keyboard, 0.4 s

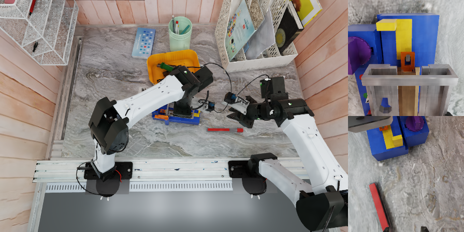R 217 682 227, -52 82 22, 38 0 92, 26. L 30 709 253, 1 100 0, -14 0 -99, 58. Camera 808, -1 95 30, 100 1 0

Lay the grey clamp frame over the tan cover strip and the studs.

L> a1 f14 x6
